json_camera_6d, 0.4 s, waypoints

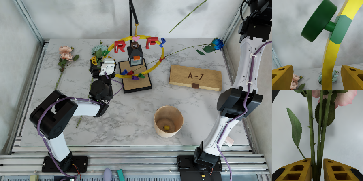R 399 -433 664, -7 -99 8, 69 2 73, 12. L -157 -147 897, -16 -94 30, 93 -5 35, 57. Camera 950, 1 -50 -87
{"right": {"position": [0.399, -0.433, 0.664], "rotation": [0.723, -0.107, -0.682, 0.687, 0.016, 0.726], "gripper": 0.012}, "left": {"position": [-0.157, -0.147, 0.897], "rotation": [0.316, -0.337, -0.887, 0.934, -0.050, 0.352], "gripper": 0.057}}

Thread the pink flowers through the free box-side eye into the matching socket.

{"right": {"position": [0.404, -0.434, 0.673], "rotation": [0.732, -0.118, -0.671, 0.679, 0.035, 0.734], "gripper": 0.000}, "left": {"position": [-0.153, -0.148, 0.903], "rotation": [0.305, -0.347, -0.887, 0.943, -0.024, 0.333], "gripper": 0.015}}
